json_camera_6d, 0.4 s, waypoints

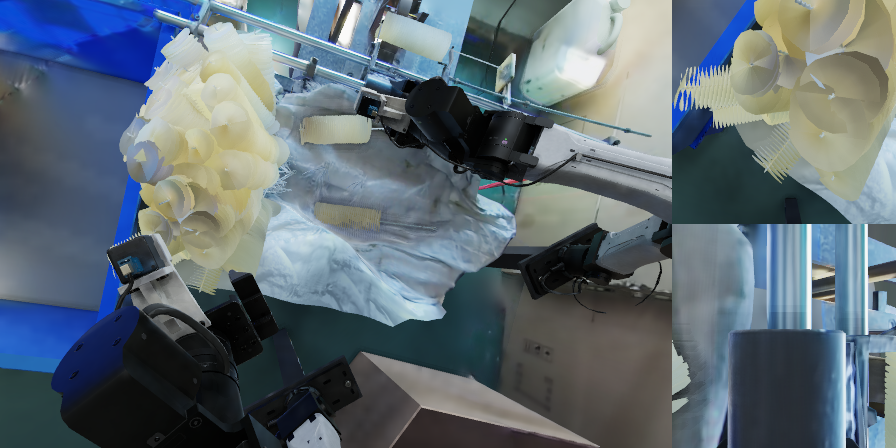R 96 -218 693, -44 -57 69, 32 -82 -48, 44. L -152 81 424, -36 -36 86, 89 -42 20, 95. Camera 754, 20 -5 -98
{"right": {"position": [0.096, -0.218, 0.693], "rotation": [-0.842, -0.008, -0.539, 0.316, -0.818, -0.480], "gripper": 0.044}, "left": {"position": [-0.152, 0.081, 0.424], "rotation": [-0.290, -0.835, -0.467, 0.888, -0.417, 0.195], "gripper": 0.095}}

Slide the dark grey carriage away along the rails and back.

{"right": {"position": [0.130, -0.208, 0.702], "rotation": [-0.854, -0.028, -0.520, 0.316, -0.822, -0.474], "gripper": 0.038}, "left": {"position": [-0.152, 0.081, 0.424], "rotation": [-0.290, -0.835, -0.467, 0.888, -0.417, 0.195], "gripper": 0.095}}
